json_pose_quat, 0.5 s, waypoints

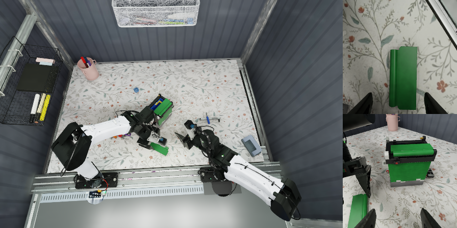R 193 -118 132, 67 65 -35, 69 -72 0, 58. L 164 13 50, -18 -43 -88, -87 49 -7, 66. Camera -146 -48 965, 46 -3 -89, -5 -100 0
{"right": {"position": [0.193, -0.118, 0.132], "rotation": [0.214, -0.761, -0.308, -0.529], "gripper": 0.058}, "left": {"position": [0.164, 0.013, 0.050], "rotation": [0.189, 0.481, -0.843, 0.148], "gripper": 0.066}}

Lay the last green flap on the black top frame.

{"right": {"position": [0.194, -0.117, 0.133], "rotation": [0.212, -0.763, -0.309, -0.526]}, "left": {"position": [0.156, 0.012, 0.047], "rotation": [0.208, 0.472, -0.845, 0.141]}}
